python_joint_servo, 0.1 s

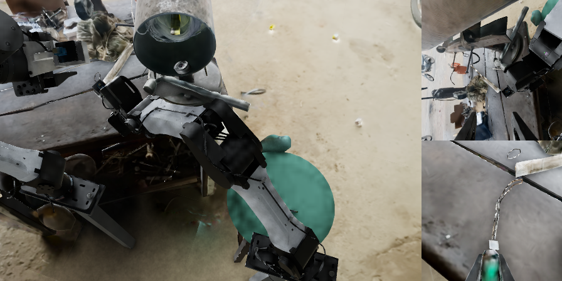R joints 68 134 99 -13 6 -4, 247 238 33, 35 57 -74, 91 -40 12, 19. L joints -70 56 95 -95 -38 17, 147 213 364, 73 -20 -65, -67 -35 -65, 40. Camera -151 -154 785, 46 14 -88, 30 -95 0
right.servo_j([1.180, 2.340, 1.726, -0.225, 0.106, -0.078])
right.gripper.move(0.019)
left.servo_j([-1.215, 0.976, 1.653, -1.649, -0.660, 0.294])
left.gripper.move(0.040)

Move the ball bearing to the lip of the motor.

right.servo_j([1.186, 2.390, 1.840, -0.273, 0.099, -0.087])
right.gripper.move(0.000)
left.servo_j([-1.214, 0.982, 1.651, -1.616, -0.643, 0.281])
